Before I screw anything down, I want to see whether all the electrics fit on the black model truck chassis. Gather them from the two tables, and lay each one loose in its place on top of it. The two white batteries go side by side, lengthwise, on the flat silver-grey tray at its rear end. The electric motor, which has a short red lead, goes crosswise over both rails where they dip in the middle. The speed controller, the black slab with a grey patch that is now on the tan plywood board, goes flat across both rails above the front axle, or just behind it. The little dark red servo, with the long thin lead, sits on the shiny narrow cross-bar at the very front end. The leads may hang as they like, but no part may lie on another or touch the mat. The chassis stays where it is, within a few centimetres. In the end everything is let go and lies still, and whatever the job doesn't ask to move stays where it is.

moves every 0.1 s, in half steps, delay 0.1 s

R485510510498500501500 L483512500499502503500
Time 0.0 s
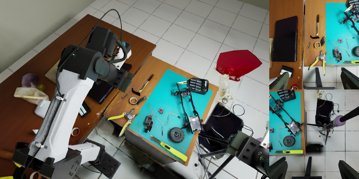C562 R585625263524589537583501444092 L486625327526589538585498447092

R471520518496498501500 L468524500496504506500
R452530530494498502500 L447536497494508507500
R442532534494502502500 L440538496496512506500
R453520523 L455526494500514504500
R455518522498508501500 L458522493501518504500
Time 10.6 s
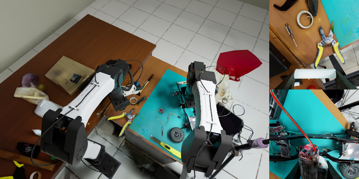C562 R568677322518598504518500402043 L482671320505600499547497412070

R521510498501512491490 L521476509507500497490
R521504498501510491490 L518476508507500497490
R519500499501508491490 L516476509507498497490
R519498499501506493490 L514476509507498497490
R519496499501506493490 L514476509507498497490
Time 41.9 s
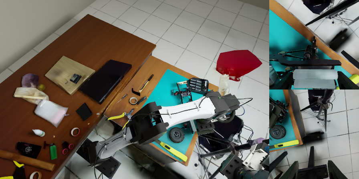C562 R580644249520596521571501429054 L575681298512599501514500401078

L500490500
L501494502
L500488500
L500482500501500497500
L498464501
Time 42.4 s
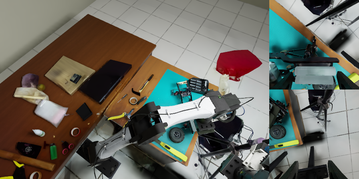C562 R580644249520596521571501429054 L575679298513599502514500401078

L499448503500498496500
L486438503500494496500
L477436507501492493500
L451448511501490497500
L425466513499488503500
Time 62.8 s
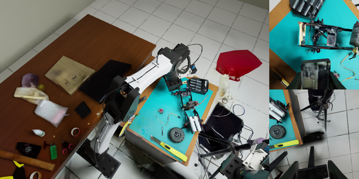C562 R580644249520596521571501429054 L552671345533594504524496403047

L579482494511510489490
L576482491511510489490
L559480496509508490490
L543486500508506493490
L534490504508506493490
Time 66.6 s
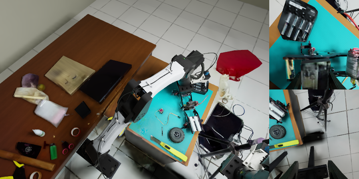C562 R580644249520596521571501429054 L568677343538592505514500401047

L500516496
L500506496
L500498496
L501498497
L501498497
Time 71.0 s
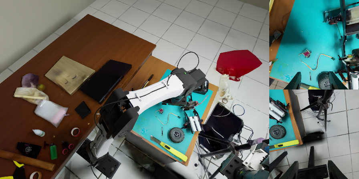C562 R580644249520596521571501429054 L543671321502598517600499493049

L468542500514436509500
L474544504516438509500
L475546508518438508500
L478548509519440510500
L480550510517444510500
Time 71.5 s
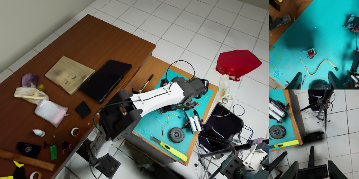C562 R580644249520596521571501429054 L539678319493597522596500528048

L483550511515454511500
L483556511512464513500
L481560512509474516500
L483558511507478517500
L482556509507482517500
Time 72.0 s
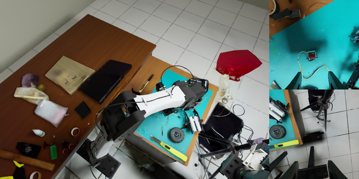C562 R580644249520596521571501429054 L539681319489596526586496550048

L484556509506484515500
L483554507506484515500
L483550507504488516500
L483544507502492516500
L484540509502496516500
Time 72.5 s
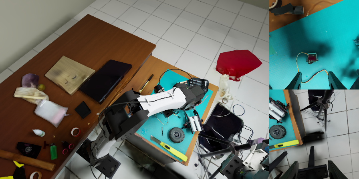C562 R580644249520596521571501429054 L539684319487596527582495557048

L484538509502498516500
L484538509502498516500
L484538509502498516500
L488530507503498514500
L491516506504500509500
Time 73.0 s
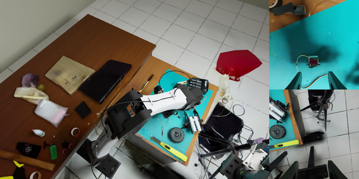C562 R580644249520596521571501429054 L538688320483595527581499558048

L495504504
hold
hold
hold
hold
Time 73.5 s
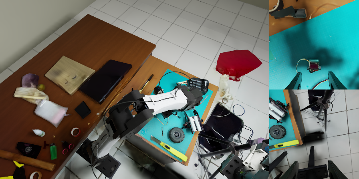C562 R580644249520596521571501429054 L537689321480594528581500558048

L501514497
L499524498
L499530496
L496528495
L499522496
L499520496
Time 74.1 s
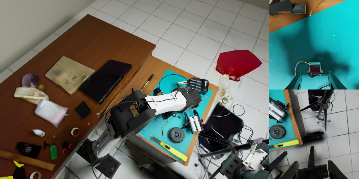C562 R580644249520596521571501429054 L537693320480594528581500558048

L499514498
L499514498
L500514500
L500512500
L499508498
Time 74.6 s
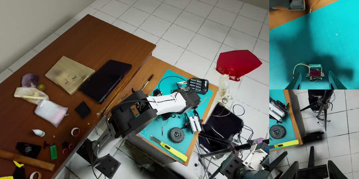C562 R580644249520596521571501429054 L536696320480594528582500558048

hold
L500500500
L500500500499500498495
L500500500499500498495
L500500500499500498495
hold
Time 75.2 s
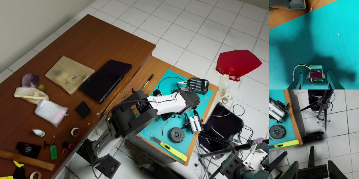C562 R580644249520596521571501429054 L536697320479594528582500558043

L502498499499500498490
L502496499499500498490
L502496499499500498490
L500496500499500498490
L500496500499500498490
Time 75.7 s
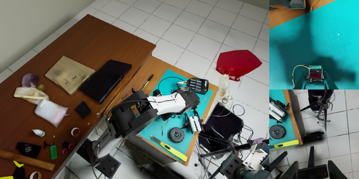C562 R580644249520596521571501429054 L536697320479594528582500558030

L500496500499500498495
L500496500499500498495
L500496500499500498495
L502498499499500498505
L502498499
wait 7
L500476500
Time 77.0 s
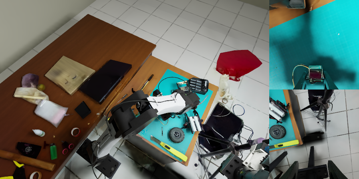C562 R580644249520596521571501429054 L536697320480594528582500558030

L500456500
L503430503500506500500
L511408511502512495500
L519404516501526491500
L519410516498540490500
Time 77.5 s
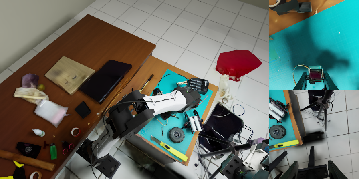C562 R580644249520596521571501429054 L535689318479595525583504555030

L515420516495548493500
L509426518494552496500
L508426520496554495500
L511424522495556493500
L511422522497558493500
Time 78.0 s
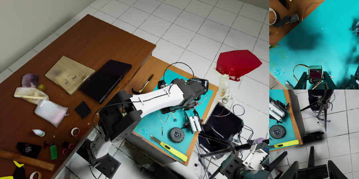C562 R580644249520596521571501429054 L537677318491597523595502530030

L513422523499558492500
L514424525499560492500
L516424528501560491500
L517428532503560492500
L518428534505560491500
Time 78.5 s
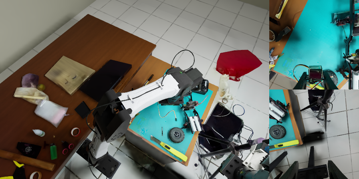C562 R580644249520596521571501429054 L538666321502598519600498495030

L520432539505560491500
L522440545505558491500
L525456551507558491500
L528480553507560495500
L530500555506560498500
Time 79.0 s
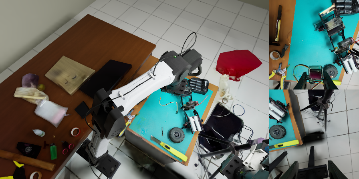C562 R580644249520596521571501429054 L542652329518597519592490462030

L531508556506560498500
L530508555509558496500
L530508555512558493500
L531506556515556490500
L534506558519556488500
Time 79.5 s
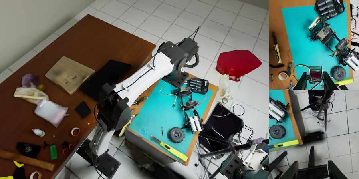C562 R580644249520596521571501429054 L547652338529595515573489433030

L531506556521554487500
L533508556521552487500
L533508556523552487500
L533508556523552488500
L534514553522552491500
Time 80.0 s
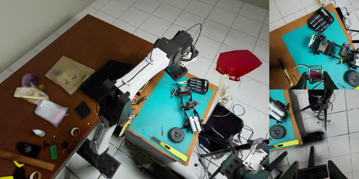C562 R580644249520596521571501429054 L552651348543589516548493412030

L537518554524554490500
L541540548522550491500
L542558541520546492500
L541576527510532498500
L532588511500520504500
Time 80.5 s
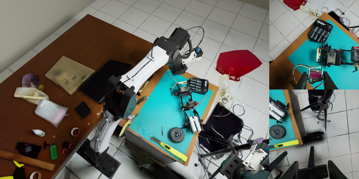C562 R580644249520596521571501429054 L559655357555582515520505402030

L525594503494510507500
L522588500492506507500
L516572498492504507500
L517564495492504507500
L519560493492504507500
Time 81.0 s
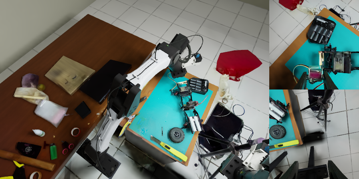C562 R580644249520596521571501429054 L562665359554583513516505401030

L518556491492504507500
L519552493492502507500
L517546495492502507500
L516542498494502507500
L517536500496502506500
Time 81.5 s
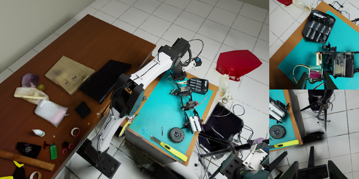C562 R580644249520596521571501429054 L563671358551585508514501401030

L516530498496500506500
L517524500
L513520501
L512520502
L510520503
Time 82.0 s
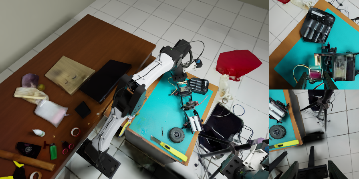C562 R580644249520596521571501429054 L564673357550586507513500401030

L510518503
L507518501
L504512500
hold
hold
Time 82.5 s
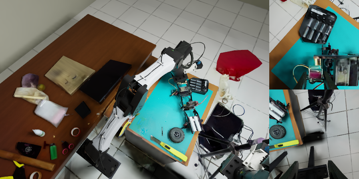C562 R580644249520596521571501429054 L565676357549587506514499401030

hold
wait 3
L500506496
L503512492
L503518490
L499520487
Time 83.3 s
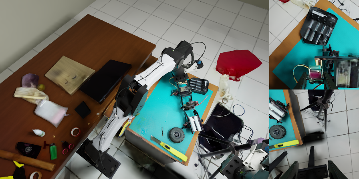C562 R580644249520596521571501429054 L566676358549587507514500401030

L496518489
L495516493
L495512493
L495504493
L493504494
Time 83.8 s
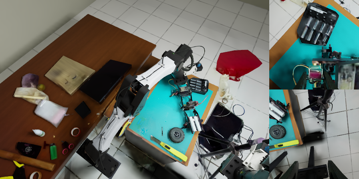C562 R580644249520596521571501429054 L567680357549587507514500401030

L493504492
L493504492
L490504491
L490504491
L490504491
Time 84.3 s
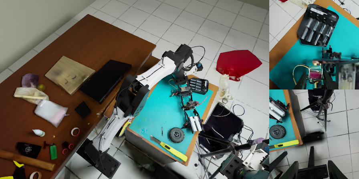C562 R580644249520596521571501429054 L567680357550586507514500401030

L490504491
L493504494
L496502495
L496502495
L499502496
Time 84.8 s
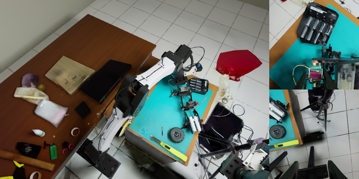C562 R580644249520596521571501429054 L566680357549587507514500401030

hold
hold
hold
L500500500498500501514
L500500500498500501509
L504498505
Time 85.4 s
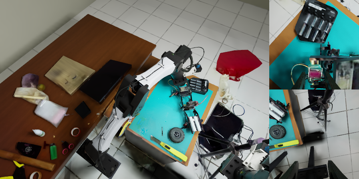C562 R580644249520596521571501429054 L565681355547588506514499401038

L509496507
L507496508
L507496508
L507496506
L504488505
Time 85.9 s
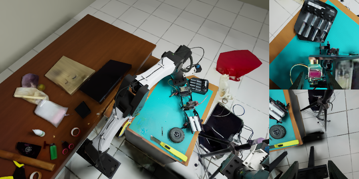C562 R580644249520596521571501429054 L565681355547588506514499401039

L501482504
L496470501
L491466499
L488456498
L487444499
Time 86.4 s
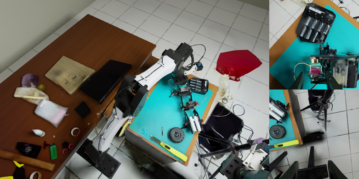C562 R580644249520596521571501429054 L565677355548588506514499401039

L478428500
L470418501
L455414496
L438408497507500495500
L437414499509500494500
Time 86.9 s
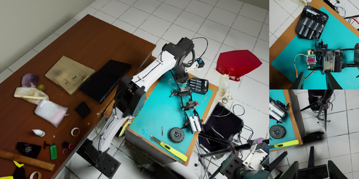C562 R580644249520596521571501429054 L562668353546589503514496401039

L447422496509502494500
L458442493507502495500
L463466489
L463472489
L465466493
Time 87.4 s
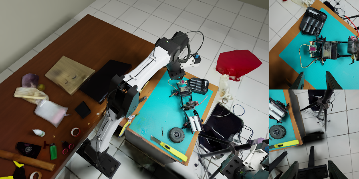C562 R580644249520596521571501429054 L556661352547588505515497401039

L466456496506502498500
L471456499507502495500
L475460497505502496500
L477464496506502498500
L480466497
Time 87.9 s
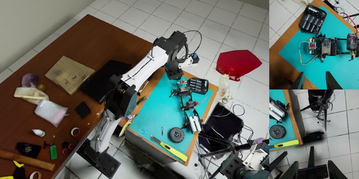C562 R580644249520596521571501429054 L554660352547588504515497401039

L480466497
L480466497
L482468499
L487480499
L493498499
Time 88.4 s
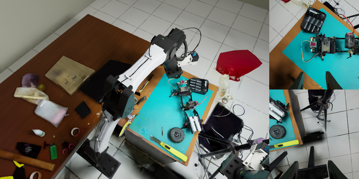C562 R580644249520596521571501429054 L552655352549587507514500401039

L497510497
L499512498
L500508500
L501504502
L501504502
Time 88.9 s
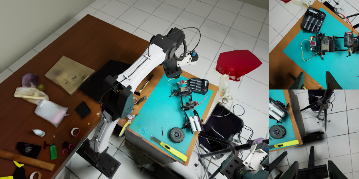C562 R580644249520596521571501429054 L551655352548587506514500401039

L501504502
L503504501
L501504502
L501504502
L501504502
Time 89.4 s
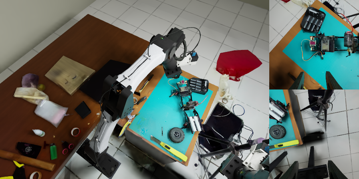C562 R580644249520596521571501429054 L551655352548587506514500401039

L501504502
L501504502
L501504502
L501504502
hold
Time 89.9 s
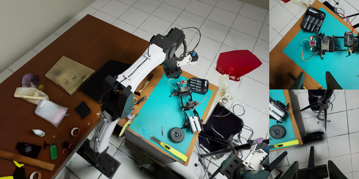C562 R580644249520596521571501429054 L551655352548587506514500401039

hold
hold
hold
hold
hold
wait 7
done
